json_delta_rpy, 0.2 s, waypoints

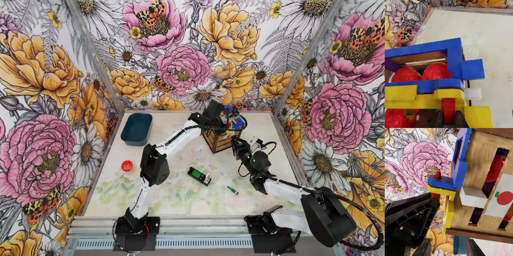R 346 -154 210, 92 39 0, 7 -16 -98, 37. L 419 -122 239, 45 -64 -62, -89 -38 -25, 14. Camera -138 63 879, 64 -1 -77, 0 -100 1

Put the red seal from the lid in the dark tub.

{"right": {"position": {"x": 0.0, "y": 0.0, "z": 1.1}, "rotation": {"roll": -0.2, "pitch": 0.3, "yaw": -0.1}, "grip": 0.39}, "left": {"position": {"x": -0.4, "y": 1.4, "z": -2.0}, "rotation": {"roll": 0.0, "pitch": 0.0, "yaw": 0.3}, "grip": 0.07}}
